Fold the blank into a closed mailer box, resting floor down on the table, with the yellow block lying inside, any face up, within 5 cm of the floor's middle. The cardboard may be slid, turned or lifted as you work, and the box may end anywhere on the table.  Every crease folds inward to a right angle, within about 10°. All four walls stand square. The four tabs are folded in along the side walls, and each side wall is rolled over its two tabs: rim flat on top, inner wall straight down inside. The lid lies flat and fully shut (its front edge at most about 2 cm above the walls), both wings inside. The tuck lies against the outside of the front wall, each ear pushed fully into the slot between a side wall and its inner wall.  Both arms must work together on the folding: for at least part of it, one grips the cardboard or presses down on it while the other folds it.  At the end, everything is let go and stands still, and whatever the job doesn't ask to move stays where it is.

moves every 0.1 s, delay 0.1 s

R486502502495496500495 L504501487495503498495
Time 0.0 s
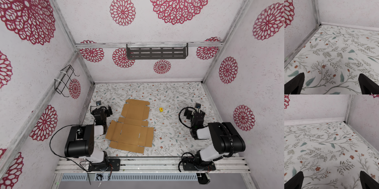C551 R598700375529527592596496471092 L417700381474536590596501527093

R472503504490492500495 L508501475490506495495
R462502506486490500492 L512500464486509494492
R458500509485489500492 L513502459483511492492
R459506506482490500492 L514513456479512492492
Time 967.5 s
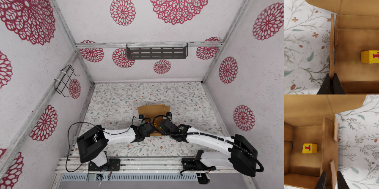C551 R536703337489582556599513500019 L500714340511581557599488498008

R499508504502502504500
R500511503502503504500
R501511503501502503500
R500511503501502502500
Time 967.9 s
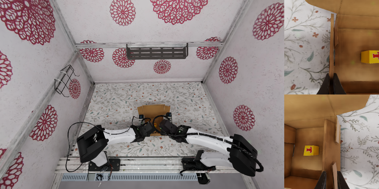C551 R535705338487580558599516500019 L500714340511581557599488498008

R501511504
R502512504
R503512504
R503512504
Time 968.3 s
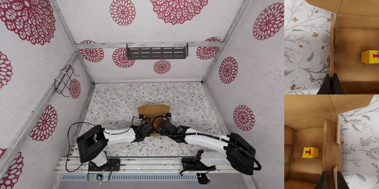C551 R535707339486580559598518500019 L500714340511581557599488498008

R505511503
R507511502
R508510501
R508511500
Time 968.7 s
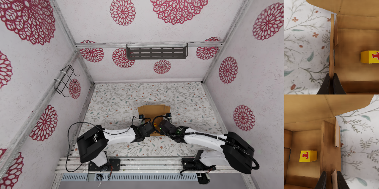C551 R535709341487579560598518498019 L500714340511581557599488498008

R507509499
R506509498
R506508498
R506508497
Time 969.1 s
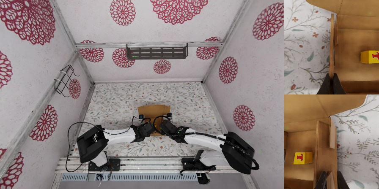C551 R537711341487579560598518497019 L500714340511581557599488498008

R506507497
R504506496498498501500
R504505496498498501500
R503504496498498501500
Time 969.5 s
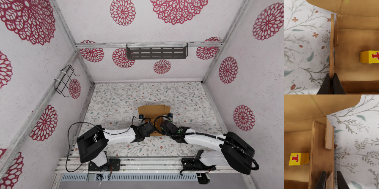C551 R538712342488579560598517497019 L500714340511581557599488498008

R503503496
R502503496
R502502496
R502502496
R502502496
R502503496
R502503496
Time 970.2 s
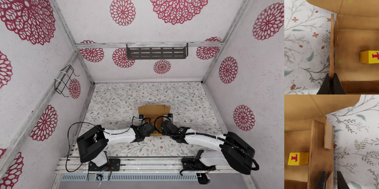C551 R539712341488579560598517498019 L500714340511581557599488498008

R502502497
R502502497
R502502497
R502502497
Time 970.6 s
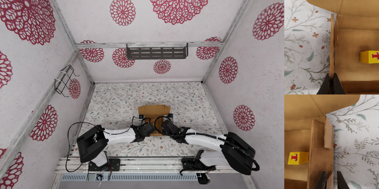C551 R539712341487579560598518498019 L500714340511581557599488498008

R502503497
R502503497
R501502497
R501502497
R501502498
R501502498
R501502498
R500501497499499500495
R499500497499499500495
R498499497499500500492
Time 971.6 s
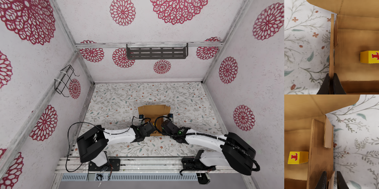C551 R539712341486579559598518498017 L500714340511581557599488498008

R497498497499500500494
R496497497
R496496498 L498501499
R497497498 L497502499
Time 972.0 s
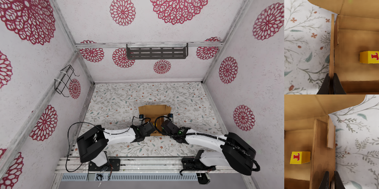C551 R539712341486579559598519498010 L500714340513581558599486498008

R497497498 L497502499
R497498498 L498502499
R497498498 L498502499
R497498498 L497502499
R498498499 L498502499
R498498499 L498502499
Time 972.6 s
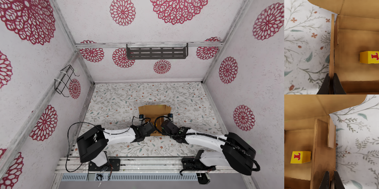C551 R538712341486580559598519498009 L500714340512581558599487498008

R498498500 L498501499
R498498500 L498501499
R498498500 L499501499
R498498500 L499501499
R498498500
R498498500 L499501499
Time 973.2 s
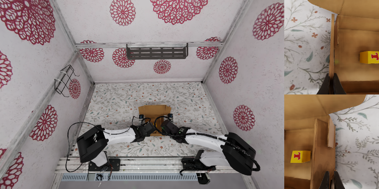C551 R538712341486580559598518498009 L500714340512581558599487498008

R498498500
hold
hold
hold
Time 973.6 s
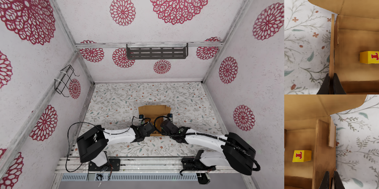C551 R538711340486580558598518498009 L500714340511581557599488498008

hold
hold
R499500501
R498500501
R497500501
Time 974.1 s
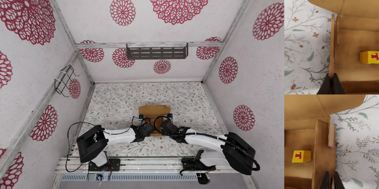C551 R538711340487580558598518498009 L500714340511581557599488498008

R497499501
R497499501
R497499500
R498500500
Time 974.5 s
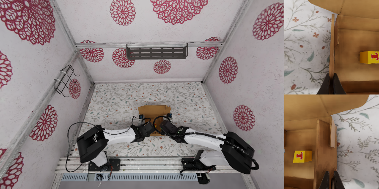C551 R537711341487580559598518498009 L499714340511581558599488498008

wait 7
R500500501
R501500501
R502494499
R503489496
R504484494500500502500
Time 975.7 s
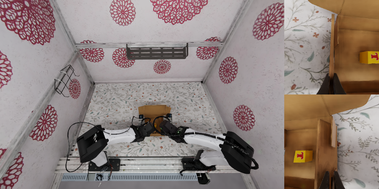C551 R537711340487580558598518498009 L499714340511581558599488498008

R504481493
R504486495500500502540
R502493497499500501540
R502498498499500501536
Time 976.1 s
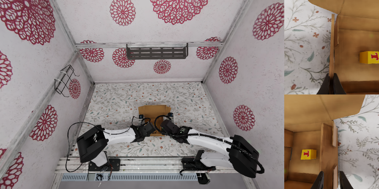C551 R537706340485579559598520498038 L499714340511581558599488498008

R501499499499499502515
R500498500499499502508
R499498500499499503500
R497498500499499503500
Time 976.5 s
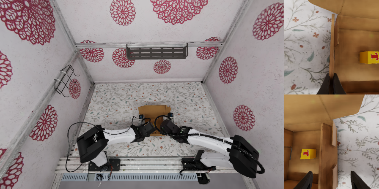C551 R537706339485579559598520498062 L499714340511581558599488498008

R497497501499499504500
R496504504498499504500
R494510506497499504500
R492516508497498503500
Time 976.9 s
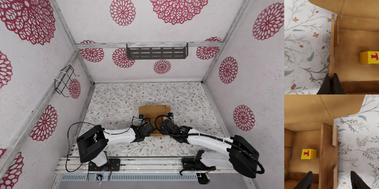C551 R537707340485580559598521497062 L499714340511581558599488498008

R492519507497497502500
R493514505498497502500
R496512504499498503500
R498512502499498502500
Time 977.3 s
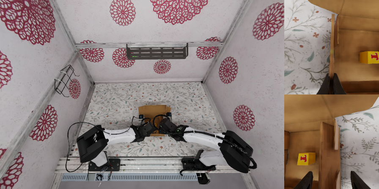C551 R535711342484581557598521497062 L499714340511581558599488498008

R500513501
R502515500
R503515500
R503515500
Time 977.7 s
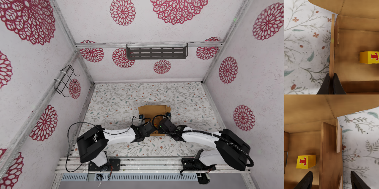C551 R534713343483581557597522497062 L499714340511581558599488498008

R502513499
R502510498
R502507498
R502506498
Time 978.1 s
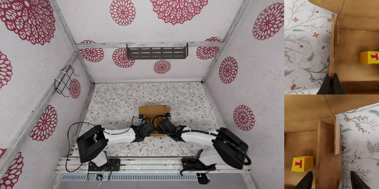C551 R534715344483580557597522497062 L499714340511581558599488498008

R503507497
R503507497
R503507497
R504507497
R504507497
R504507497
R504507497
R503507497
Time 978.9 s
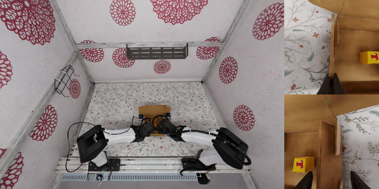C551 R534715344483580557597523497062 L500714340511581558599488498008

R503506497
R501504498
R500503498
R501502499
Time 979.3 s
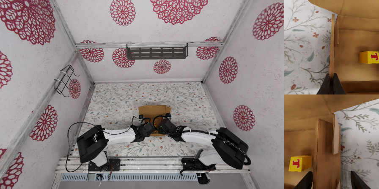C551 R535716343482581556597523498062 L500714340511581558599487498008

R501502498
R501502498
R501502499
R501502499
R501502499
R501502499
R501502499
R501502499
R501502499
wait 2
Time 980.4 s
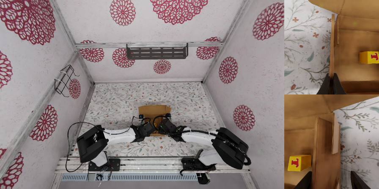C551 R535717343482581556597523498062 L500714340511581558599487498008

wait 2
R501500500
R503500500
R505500500
R505499500
R505495500
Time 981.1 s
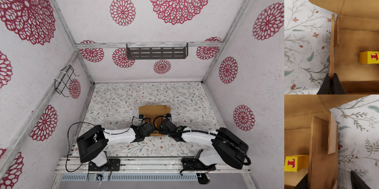C551 R536718343483582555598522498062 L500714340511581558599487498008

R506492500
R509490500
R510490499
R509494498
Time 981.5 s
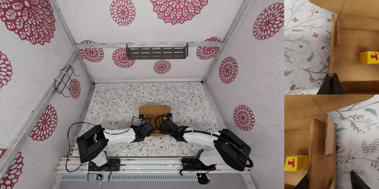C551 R538716344481581556597524498062 L500714340512581558599487498008

R509496497
R511497497
R510498497
R509498497
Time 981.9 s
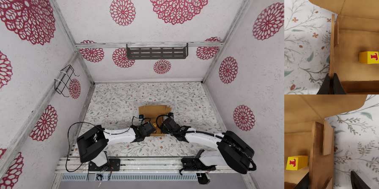C551 R539715344480580556597525499063 L500714340512581558599487498008

R508499496
R508499496
R508499496
R508500496
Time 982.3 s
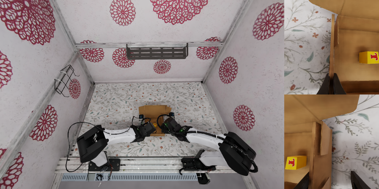C551 R540714344480580556597525499063 L500714340512581558599487498008

R507500496
R507500496
R507500496
R507500496
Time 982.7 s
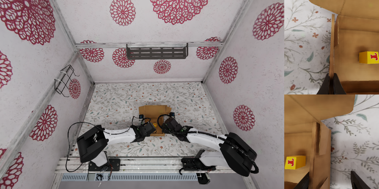C551 R541714344480580556597525499063 L500714340512581558599487498008

R506500496
R506500496
R505500496
R505500496
R505500497
R505500497
R505500497
R505500497
R505500496
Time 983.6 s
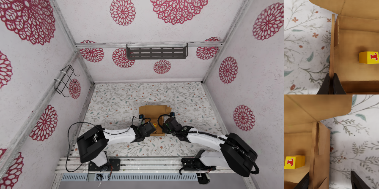C551 R541714344480580556597524499063 L500714340512581558599487498008

R504500497
R503500497
R502501498
R502501498
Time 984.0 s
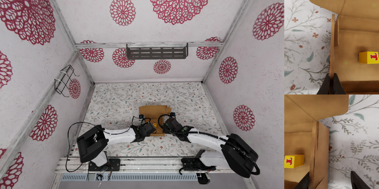C551 R542714343481581556597524499063 L500714340512581558599487498008

R502500499
R502500499
R502500499
R502500499
R502500499
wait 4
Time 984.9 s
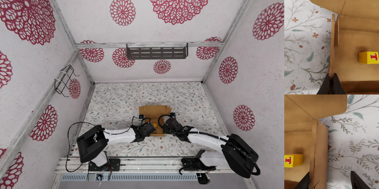C551 R542714343482581555597523498063 L500714340511581558599487498008

hold
R501500500
R502500500
R503500500
R503500501
R502500501
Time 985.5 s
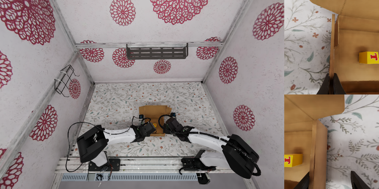C551 R543714343482581555597523498063 L500714340511581558599487498008

hold
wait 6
R496500498500501501500
R493500497500503501500
R491494494501503501495
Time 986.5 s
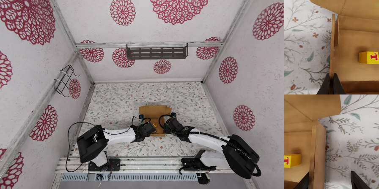C551 R544714343482581555597523498063 L500714340511581558599487498008

R491487493501503502495
R492480493502503502492
R491473495503504503492
R488470491503503505492
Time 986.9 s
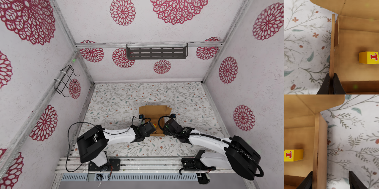C551 R542712340482582555597523497055 L500714340511581558599487498008

R488471486501503506492
R489473482500503506492
R489473480499503506492
R491480487501497504492
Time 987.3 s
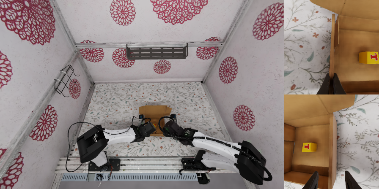C551 R539705335478580556596528498043 L500714340511581558599488498008

R493487494504490502494
R495492498506485500500
R493497498506480499500
R491497498506477499500
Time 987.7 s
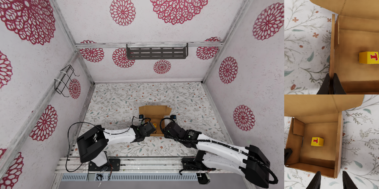C551 R538702332472578556595529507036 L500714340511581558599488498008

R487495499507475500500
R485493499508474501500
R485493498508473501500
R485493498508473501500
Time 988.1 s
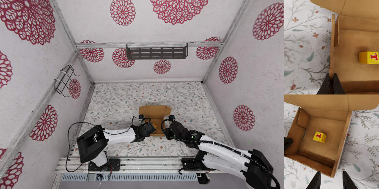C551 R538703331463577552593526528036 L500714340511581558599488498008

R484492498509472502500
R484492497509472502500
R484492497509472502500
R483491496509472502500
